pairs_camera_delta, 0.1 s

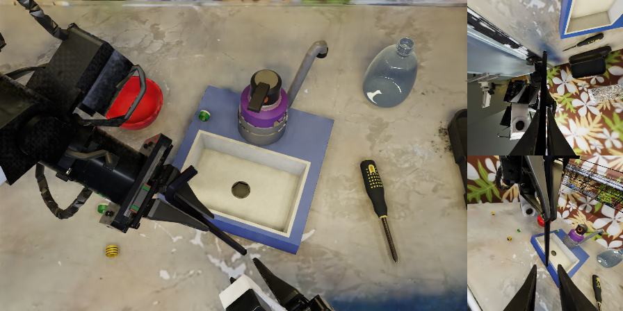R 19 137 508, -49 -61 63, 77 -64 -2, 29. L -36 68 490, 79 51 34, 42 -86 30, 10. Camera 696, 0 -48 -88

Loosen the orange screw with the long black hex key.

R: position x=+0 y=+0 z=-2 rotation rx=+0.2 ry=-0.1 rz=+0.3 grip=+1 | L: rotation rx=+0.0 ry=-0.1 rz=+0.0 grip=-10
